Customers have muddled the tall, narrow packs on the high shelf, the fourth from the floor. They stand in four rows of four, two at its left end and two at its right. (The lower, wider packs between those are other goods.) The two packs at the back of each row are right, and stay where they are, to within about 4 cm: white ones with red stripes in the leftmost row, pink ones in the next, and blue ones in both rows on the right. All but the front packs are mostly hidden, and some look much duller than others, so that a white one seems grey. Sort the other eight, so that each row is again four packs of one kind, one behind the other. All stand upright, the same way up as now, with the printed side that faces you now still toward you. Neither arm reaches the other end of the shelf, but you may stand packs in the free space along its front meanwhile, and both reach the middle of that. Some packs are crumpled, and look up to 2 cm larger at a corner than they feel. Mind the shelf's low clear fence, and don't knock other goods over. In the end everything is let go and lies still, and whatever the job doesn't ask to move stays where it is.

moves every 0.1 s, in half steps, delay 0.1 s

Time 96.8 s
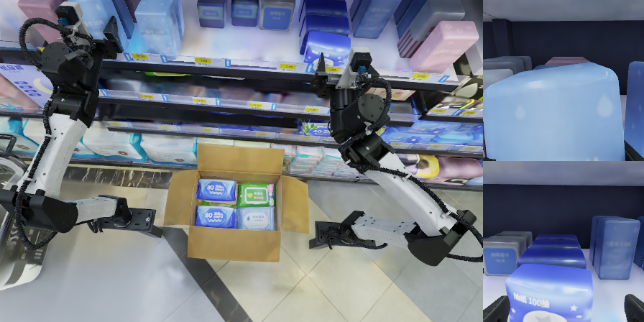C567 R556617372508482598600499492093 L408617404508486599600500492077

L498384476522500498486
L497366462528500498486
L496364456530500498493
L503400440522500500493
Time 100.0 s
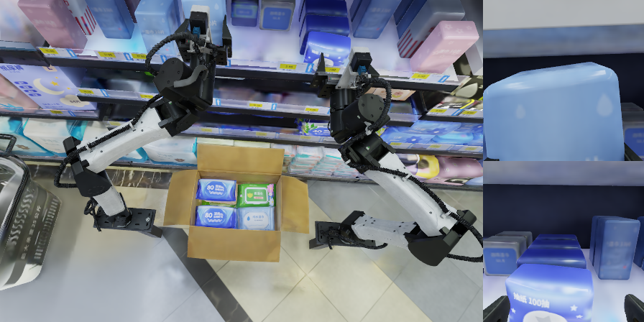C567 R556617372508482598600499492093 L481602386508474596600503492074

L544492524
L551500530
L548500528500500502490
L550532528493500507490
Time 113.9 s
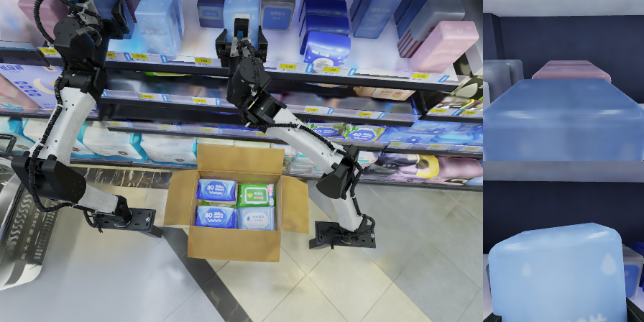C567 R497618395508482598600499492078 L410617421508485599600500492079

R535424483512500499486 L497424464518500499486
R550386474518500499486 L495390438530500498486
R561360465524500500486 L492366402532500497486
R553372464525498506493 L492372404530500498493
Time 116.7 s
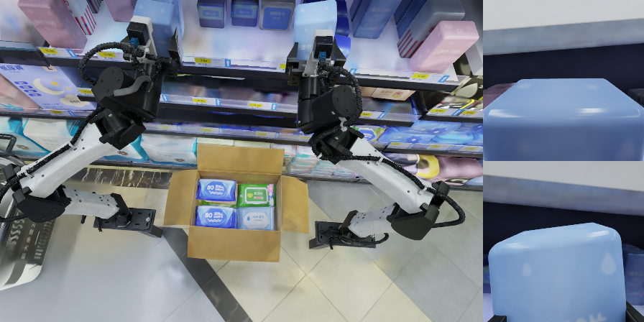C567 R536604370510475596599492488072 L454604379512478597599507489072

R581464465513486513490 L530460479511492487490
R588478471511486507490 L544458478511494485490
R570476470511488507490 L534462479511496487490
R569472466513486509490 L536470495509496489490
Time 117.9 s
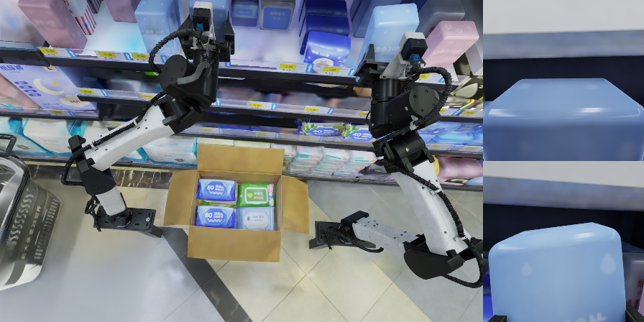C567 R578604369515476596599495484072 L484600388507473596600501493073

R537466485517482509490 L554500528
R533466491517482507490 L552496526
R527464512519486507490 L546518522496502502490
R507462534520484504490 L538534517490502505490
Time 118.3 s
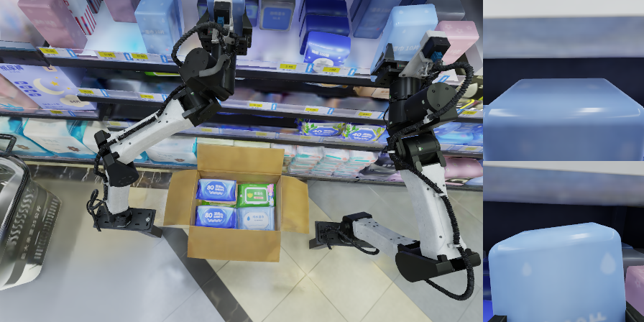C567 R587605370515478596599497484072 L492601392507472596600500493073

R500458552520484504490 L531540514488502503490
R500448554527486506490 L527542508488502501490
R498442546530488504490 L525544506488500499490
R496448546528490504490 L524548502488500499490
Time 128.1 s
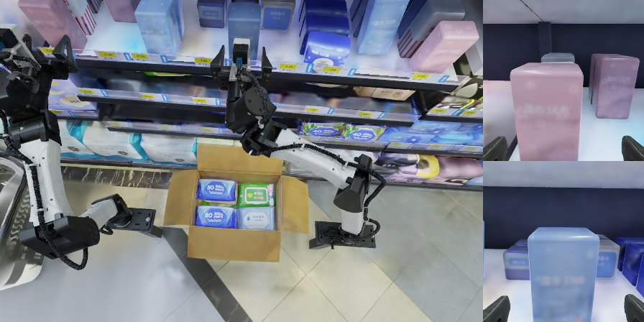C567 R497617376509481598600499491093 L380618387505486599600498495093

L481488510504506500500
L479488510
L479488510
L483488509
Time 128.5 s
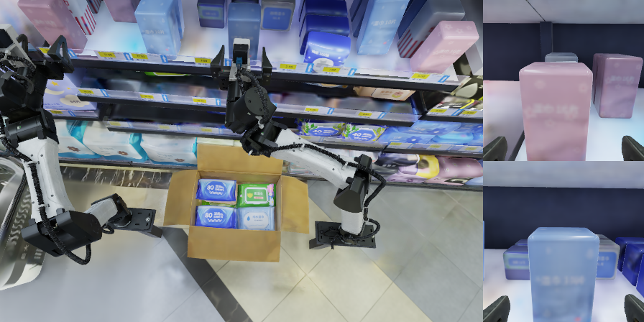C567 R497617376509481598600499491093 L378618387506486599600498493093

L489488509
L491488509
L491486509
L489488509
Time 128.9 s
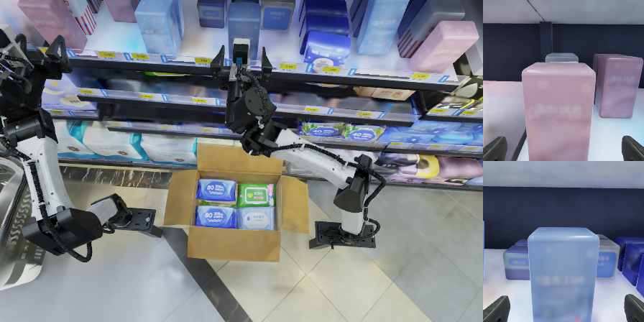C567 R497617376509481598600499491093 L377618387507486599600498492093

L489488509
L493490507
L498488502
L500490498
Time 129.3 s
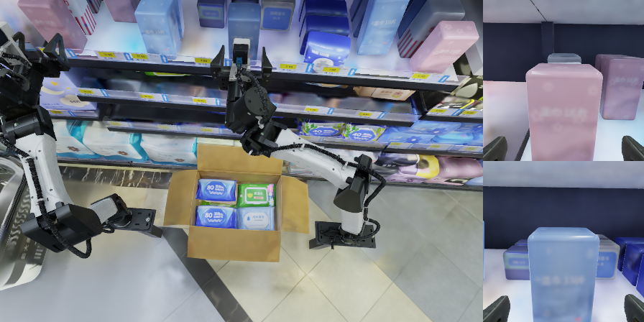C567 R497617376509481598600499491093 L376617388508486599600498492093

L500494498
hold
hold
hold
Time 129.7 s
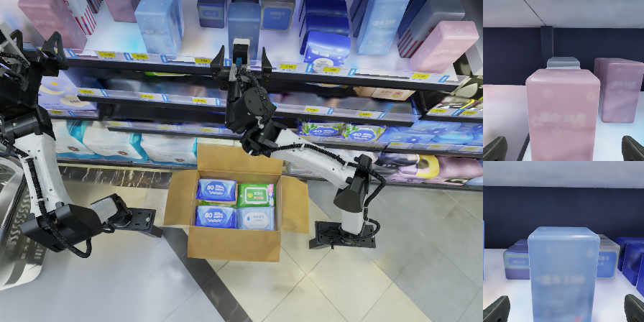C567 R497617376508481598600499491093 L376616388508484598600498492093

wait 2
R497502516
R494504531
R498504548
R499500558
R508494550
R511490533
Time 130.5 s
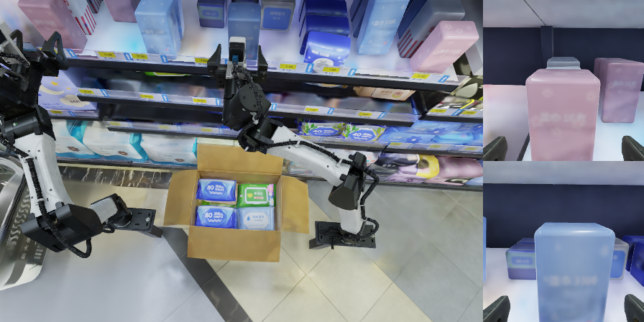C567 R495619381508481598600499492093 L376616388508484598600498492093

R505490516
R503490512
R503490512
R505492510
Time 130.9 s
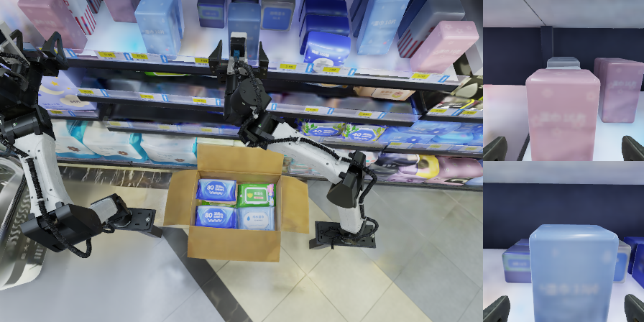C567 R495618383507481598600499492093 L376616388508484598600498492093

R505500510
R502504506
R501504514
R500502522
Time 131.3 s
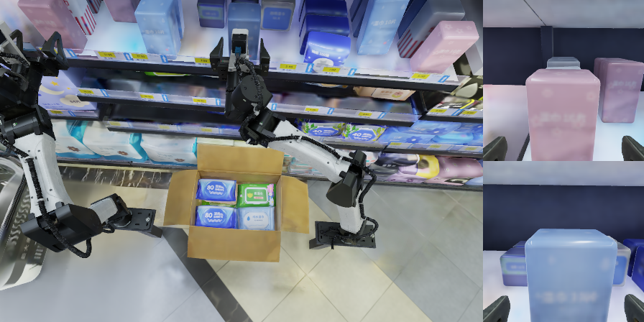C567 R496618384507481598600499492093 L376616388508484598600498492093

R503500534
R505498536
R503498532
R500498524
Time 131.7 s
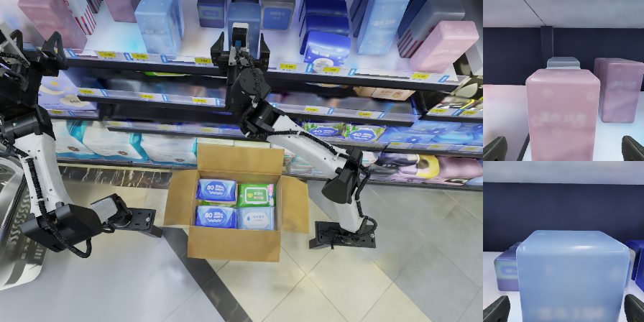C567 R496618390508481598600499491093 L376616388508484598600498492093

R499500518
R499500516
R501500516
R501498516
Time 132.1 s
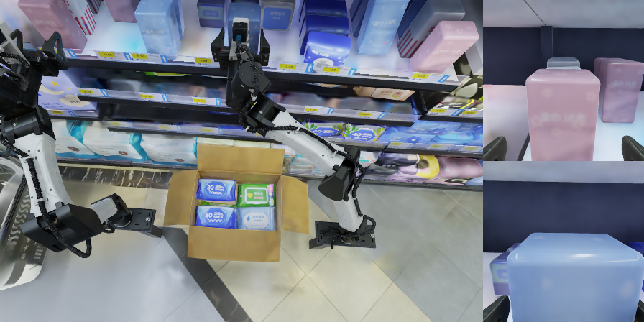C567 R496618393508481598600498492093 L376616388508484598600498492093

R501498514
R501498508
hold
hold
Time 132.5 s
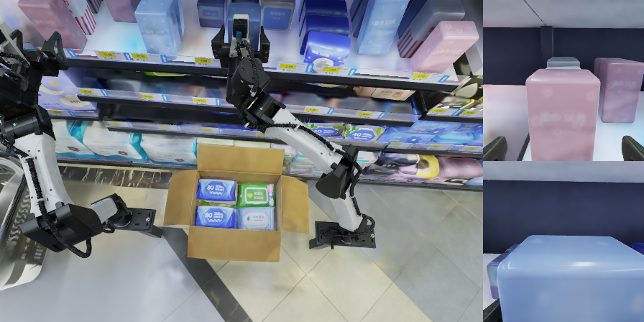C567 R496618395507482598600498492093 L376616388508484598600498492093

hold
R502496498
R502496498
R502496498
R502496498
hold
R502496500
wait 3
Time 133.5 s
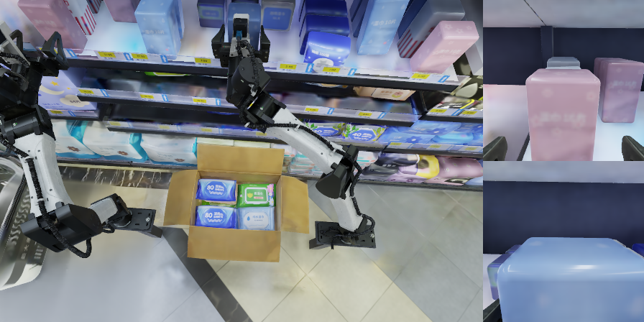C567 R497618395507481598600499492093 L376616388508484598600498492093

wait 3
R502500498500502500493
R502498498500502500493
R502498496500502500486
R502496494500502500486
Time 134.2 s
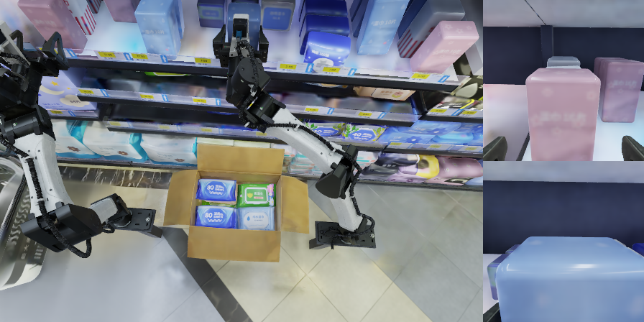C567 R496618395507481598600499492085 L376616388508484598600498492093

R509480493502500500486
R519464492504500500486
R535426483510500499486
R550388474518500499486
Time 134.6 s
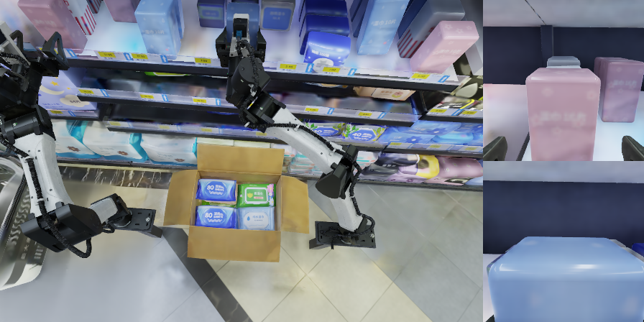C567 R497618395508482598600498492074 L376616388508485598600498492093

R561362465522500500486
R565352459526498502493
R564376451522496500493
R562404445518496499493
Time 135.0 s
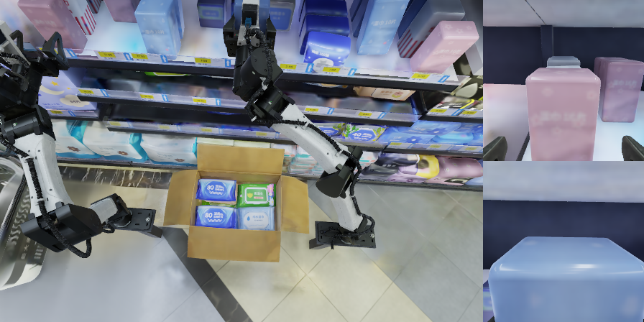C567 R502607394510477597599499490072 L376616388508485598600498492093

R565422432514494501490
R574420420517494507490
R583412407519494512490
R572406418521494516490
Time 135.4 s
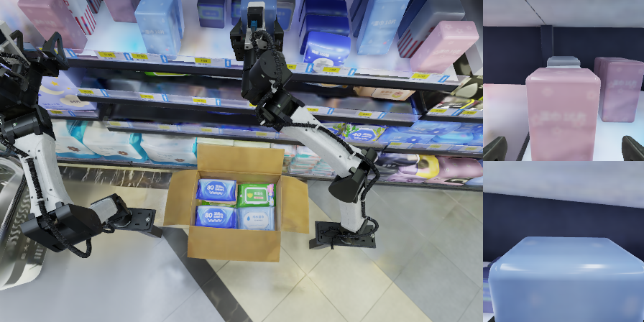C567 R507607391508478597599491490072 L376616388508485598600498492093

R573408414522494518490
R575424406519494516490
R578444393517494513490
R570442404517496513490
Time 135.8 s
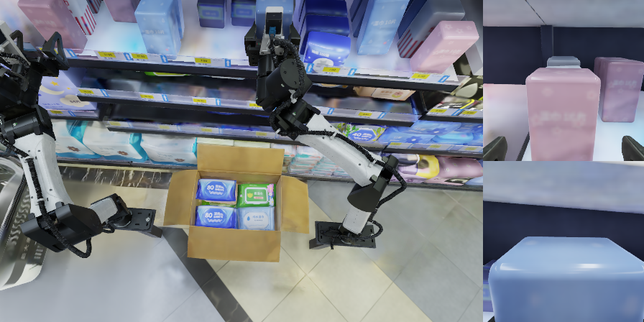C567 R514605383508476597599492490072 L376616388508485598600498492093

R585438409517498517490
R599442414515500517490
R594452424513500515490
R603450435513500515490
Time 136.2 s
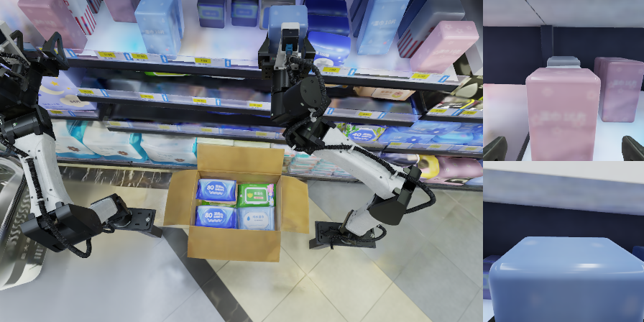C567 R522605374507475596599492491072 L376616388508485598600498492093

R610450447515500515490
R619460456513498513490
R596460466513496511490
R590460469513494511490
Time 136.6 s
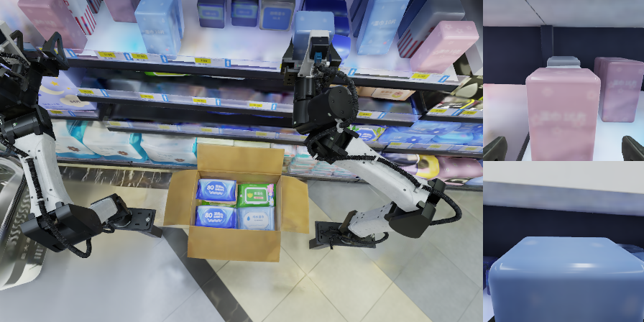C567 R536603370510474596599494488072 L376616388508485598600498492093

R582468467511490507490
R590482471508490503490
R572482472508490503490
R574478468508488505490
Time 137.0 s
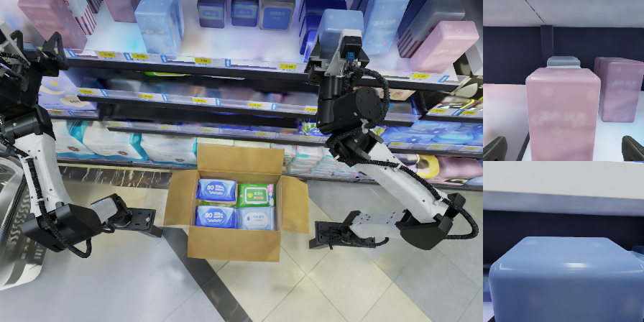C567 R549602369513473595599496485072 L376616388508485598600498492093

R574480468508486505490
R586486469508488503490
R568484468508488505490
R563480465508486505490
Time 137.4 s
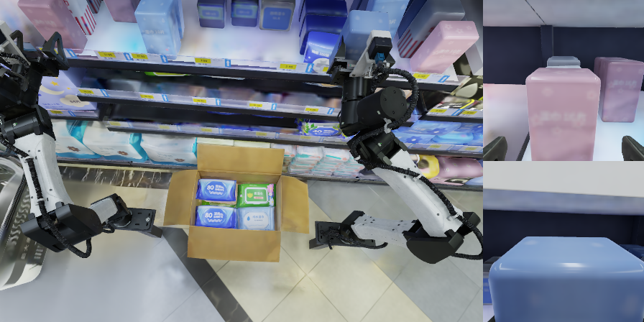C567 R562602369514473595599497484072 L376616388508485598600498492093

R563482467508484505490
R582488469508488503490
R560486467508488503490
R552482472510484505490
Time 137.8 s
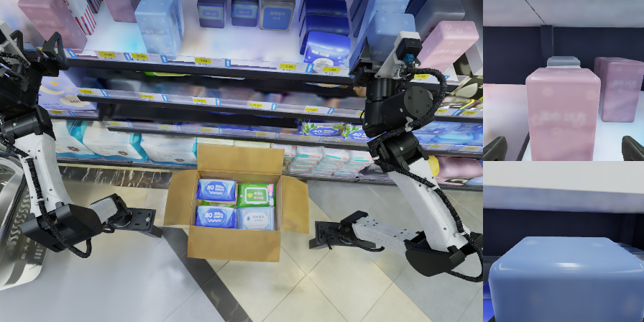C567 R576603368516474595598497483072 L376616388508485598600498492093

R553480480512482505490
R543480482512484503490
R532478501512486505490
R514470519514482503490
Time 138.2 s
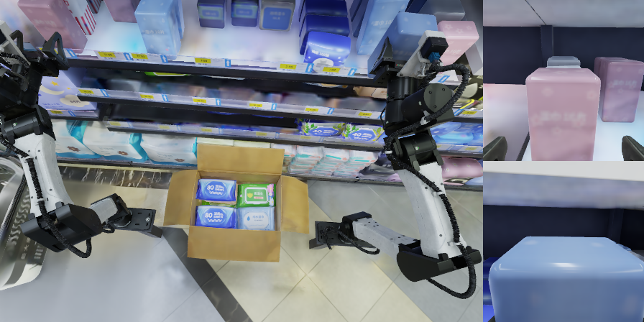C567 R587604371517476596598498482072 L376616388508485598600498492093

R508464529516484503490
R510460543518488503490
R499444542524488504490
R496432520528490504490
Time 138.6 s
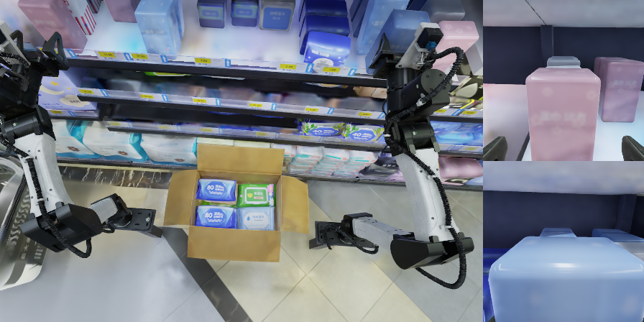C567 R590610380513482597599497486072 L376616388508485598600498492093

R497456512522492504490
R498476502516494503490
R499464486520496504490
R500472480518498505490
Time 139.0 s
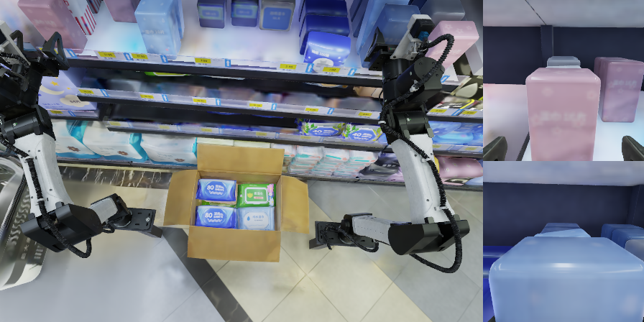C567 R589613390510484598599498489072 L376616388508485598600498492093

R500482480516498503490
R500486480514498503490
R500480478516498503490
R500478478516498503490
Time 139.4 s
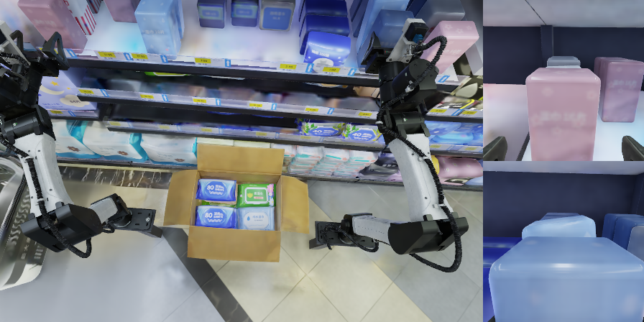C567 R589618391510487599599498489072 L376616388508485598600498492093

R500478476514498503490
R500484478512498503490
R500490478510498503490
R502496478508498503490
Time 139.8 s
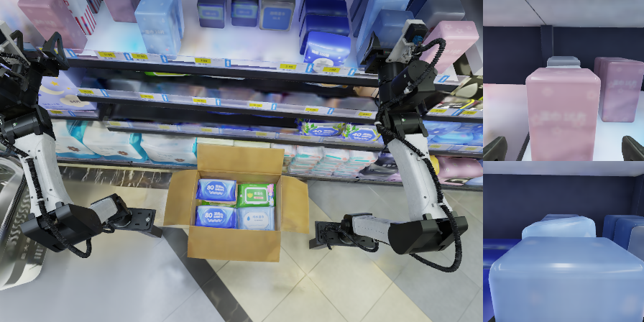C567 R589618391510485598599499489072 L376616388508485598600498492093

R502500478506498502490
R500506480
R501504482
R501504482
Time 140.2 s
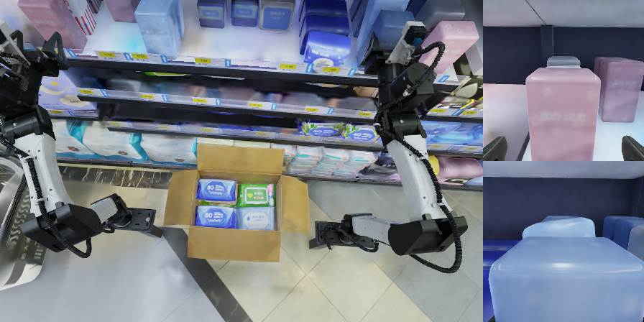C567 R589618391510483598599499490072 L376616388508485598600498492093

R501504484
R501504482
R501504482
R501504484
R501504486
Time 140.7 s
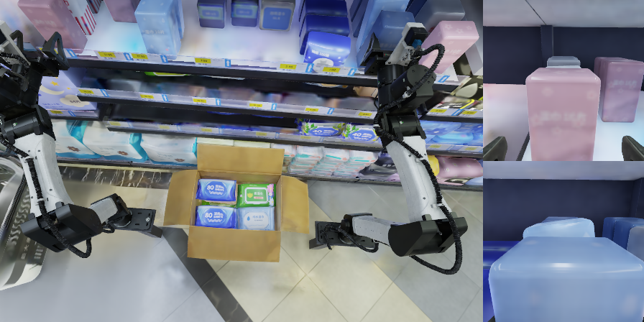C567 R589618390510482598599500490072 L376616388508485598600498492093

R501504490
R502504496
R502504498
R502504500
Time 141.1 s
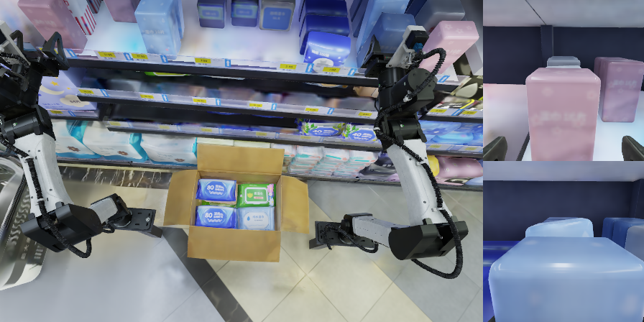C567 R589618388509482598600500491072 L376616388508485598600498492093

hold
hold
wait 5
R500502498498500500522
R500502498498500500522
